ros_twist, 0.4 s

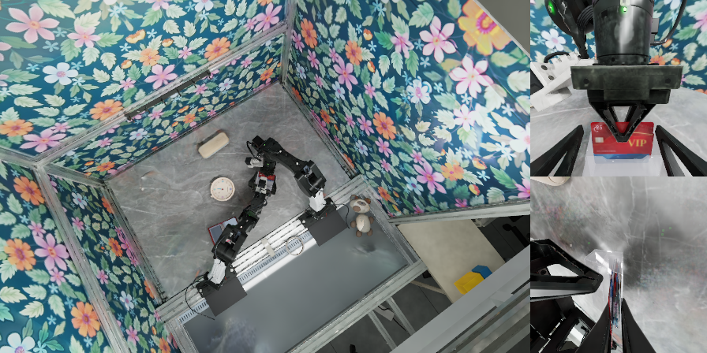R 301 -190 76, -23 25 -94, 63 -69 -34, 12. L 289 -171 93, 66 -74 -13, -74 -67 -1, 95. Camera 51 -19 1388, 18 -12 -98, -54 -84 0

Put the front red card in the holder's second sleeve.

right_twist: {linear: {x: 0.001, y: 0.000, z: 0.000}, angular: {x: 0.01, y: 0.01, z: 0.00}}
right_gripper: {position: 0.008}
left_twist: {linear: {x: 0.001, y: 0.000, z: -0.001}, angular: {x: 0.00, y: 0.00, z: 0.00}}
left_gripper: {position: 0.095}
